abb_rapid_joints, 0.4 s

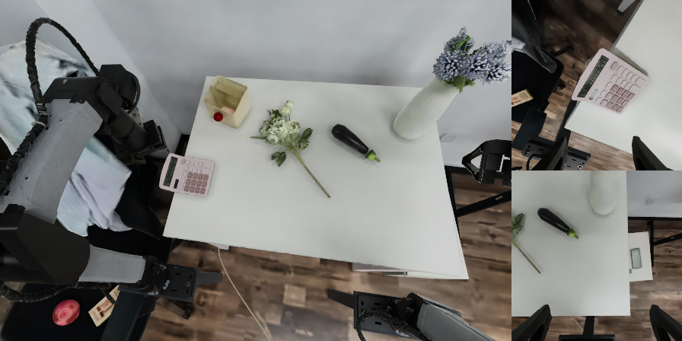R joints -14 77 99 -84 -6 -11, 273 -357 314, 48 0 -88, -2 -100 -1, 93. L joints 5 92 85 -80 1 -26, 293 334 174, 5 -1 -100, 52 -86 4, 62. Camera 52 -2 716, 38 12 -92, 13 -99 -7
T_ROB_R: MoveAbsJ [-13.5,76.7,98.6,-84.2,-6.4,-11.0], vmax, fine, tool0;
T_ROB_R: g_MoveTo 93.2;
T_ROB_L: MoveAbsJ [5.2,92.3,85.1,-79.8,1.1,-25.9], vmax, fine, tool0;
T_ROB_L: g_MoveTo 61.9;

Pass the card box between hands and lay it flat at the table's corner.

T_ROB_L: MoveAbsJ [27.2,85.4,67.0,-80.3,1.8,-37.7], vmax, fine, tool0;
T_ROB_L: g_MoveTo 71.0;
